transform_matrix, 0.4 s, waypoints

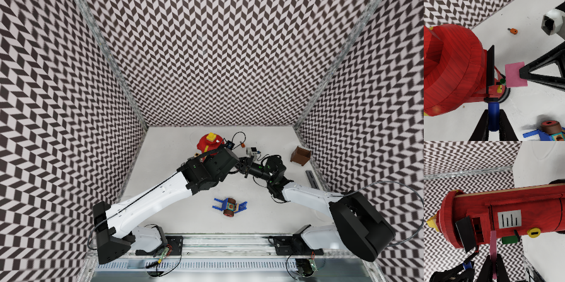R 313 -24 207, 46 89 -6, -7 -3 -100, 6. L 278 44 256, 70 -17 -69, -46 -85 -26, 12. Camera -44 66 797, 63 1 -78, 0 -100 -1
right matrix: 0.888 -0.070 0.455 0.313 -0.458 -0.029 0.888 -0.024 -0.049 -0.997 -0.058 0.207; gripper: 0.006
left matrix: 0.541 -0.460 0.704 0.278 -0.503 -0.848 -0.167 0.044 0.674 -0.263 -0.691 0.256; gripper: 0.012

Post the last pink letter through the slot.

right matrix: 0.884 0.002 0.468 0.316 -0.468 -0.003 0.884 -0.022 0.004 -1.000 -0.002 0.224; gripper: 0.000
left matrix: 0.542 -0.460 0.704 0.278 -0.503 -0.848 -0.167 0.043 0.674 -0.264 -0.690 0.257; gripper: 0.007
